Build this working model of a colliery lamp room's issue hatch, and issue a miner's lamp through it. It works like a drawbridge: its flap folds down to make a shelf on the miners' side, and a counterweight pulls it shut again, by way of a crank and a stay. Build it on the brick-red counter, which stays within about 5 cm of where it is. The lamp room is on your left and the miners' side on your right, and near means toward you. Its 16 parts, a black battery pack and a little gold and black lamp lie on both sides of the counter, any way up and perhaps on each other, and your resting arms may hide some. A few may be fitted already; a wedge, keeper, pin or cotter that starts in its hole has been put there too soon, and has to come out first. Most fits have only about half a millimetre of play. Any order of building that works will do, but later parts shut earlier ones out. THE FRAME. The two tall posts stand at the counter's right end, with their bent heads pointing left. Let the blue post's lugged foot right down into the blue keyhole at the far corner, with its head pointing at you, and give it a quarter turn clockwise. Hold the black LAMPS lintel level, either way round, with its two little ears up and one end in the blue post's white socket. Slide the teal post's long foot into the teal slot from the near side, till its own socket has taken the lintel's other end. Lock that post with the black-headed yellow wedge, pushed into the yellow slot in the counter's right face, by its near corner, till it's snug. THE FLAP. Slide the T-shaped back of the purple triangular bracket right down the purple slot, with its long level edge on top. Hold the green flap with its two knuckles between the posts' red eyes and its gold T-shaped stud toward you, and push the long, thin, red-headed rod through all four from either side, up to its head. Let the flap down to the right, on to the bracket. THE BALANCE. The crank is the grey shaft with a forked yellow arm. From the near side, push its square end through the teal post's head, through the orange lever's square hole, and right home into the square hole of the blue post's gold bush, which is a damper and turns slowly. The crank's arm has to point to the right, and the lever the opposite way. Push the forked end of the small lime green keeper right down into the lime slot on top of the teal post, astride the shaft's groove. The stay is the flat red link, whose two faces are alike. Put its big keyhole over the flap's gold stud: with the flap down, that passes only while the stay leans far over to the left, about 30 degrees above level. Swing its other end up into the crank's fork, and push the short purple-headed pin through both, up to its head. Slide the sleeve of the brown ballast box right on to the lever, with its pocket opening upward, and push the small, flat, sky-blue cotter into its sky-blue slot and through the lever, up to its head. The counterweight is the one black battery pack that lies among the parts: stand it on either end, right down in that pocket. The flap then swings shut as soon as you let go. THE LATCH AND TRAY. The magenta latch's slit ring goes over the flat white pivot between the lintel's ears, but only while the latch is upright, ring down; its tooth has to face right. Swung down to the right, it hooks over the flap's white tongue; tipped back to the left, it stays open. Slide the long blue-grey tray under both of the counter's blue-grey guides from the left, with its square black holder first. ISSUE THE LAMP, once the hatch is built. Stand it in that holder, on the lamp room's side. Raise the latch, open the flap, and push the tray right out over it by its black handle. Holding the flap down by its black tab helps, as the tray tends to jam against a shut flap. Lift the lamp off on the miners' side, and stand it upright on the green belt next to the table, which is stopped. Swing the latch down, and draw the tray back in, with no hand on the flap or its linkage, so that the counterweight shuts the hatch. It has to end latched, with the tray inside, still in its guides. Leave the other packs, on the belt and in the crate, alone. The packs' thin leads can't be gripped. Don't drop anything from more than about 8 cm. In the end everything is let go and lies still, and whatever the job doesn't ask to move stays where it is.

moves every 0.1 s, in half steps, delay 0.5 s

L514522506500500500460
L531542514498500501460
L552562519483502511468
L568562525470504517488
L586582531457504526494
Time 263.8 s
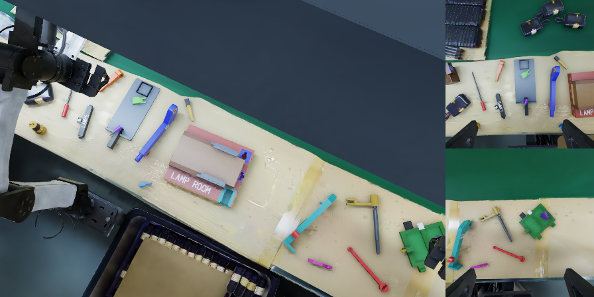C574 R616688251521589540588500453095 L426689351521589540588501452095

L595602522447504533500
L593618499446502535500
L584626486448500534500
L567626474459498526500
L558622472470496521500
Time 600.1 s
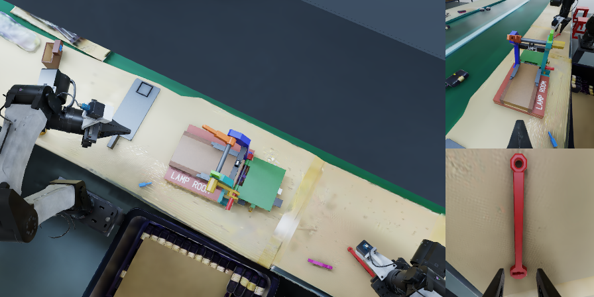C574 R604755235501600500578500563035 L446709320592539492491500400000

R493516495
R492514493495502504500
R491514491495502504500
R489514492494502505500
R489512492495502504500
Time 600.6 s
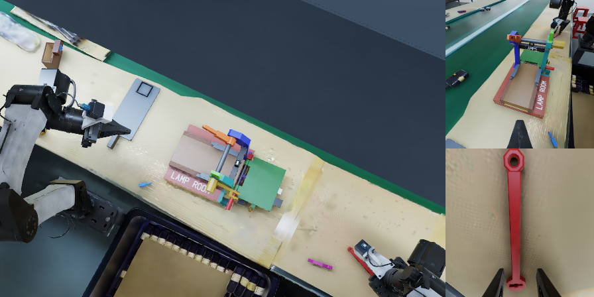C574 R604758235501600501578499563035 L446709320592539492491501400000

R492510493
R493506495
hold
hold
hold
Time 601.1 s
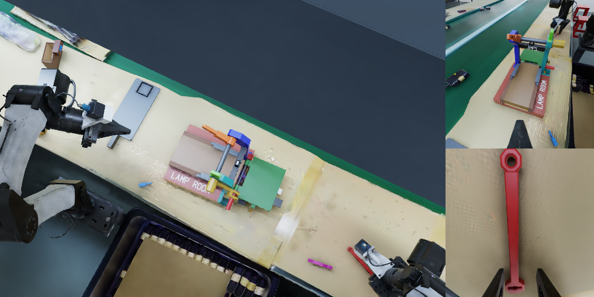C574 R604760235501600500578500563035 L446709320591540492491501400000

hold
R500500500500498500464
R500500500500498500464
R500500500500498500485
R500500500500498500492
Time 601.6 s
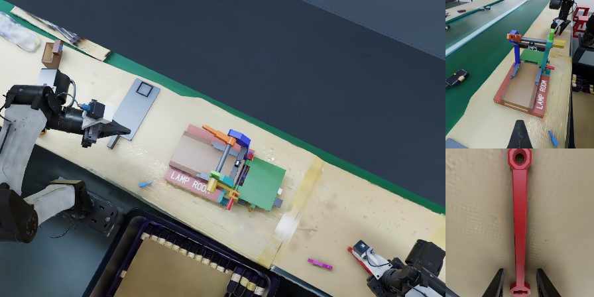C574 R603760234500600499578501562035 L446709320591540492491501400000

R500500500500500500492
R500500500500500500492
hold
hold
hold
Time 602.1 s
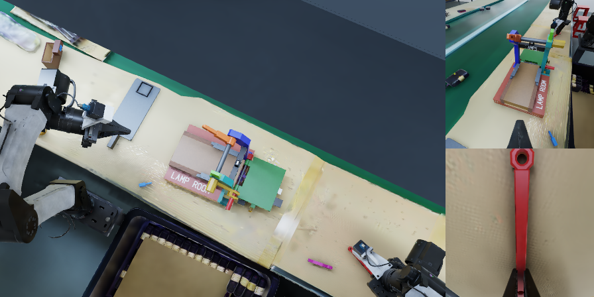C574 R603760235500600499578501562008 L446709320591540492491501400000

hold
R500474500 L514488497513504494500
R498450501 L528476493524510486500
R486430511508506503492 L545458491538516477534
R474416524515512504492 L555442498544518467534
R446410535523520511492 L561436501548520461523
R426406540527528518492 L563434505550520460500
R406394553534536528492 L561434510551518459500
R394384561535542536492 L560430513551518459500
R384378568535542545492 L560428513555518458500
R381378571533544553492 L563426511558520459500
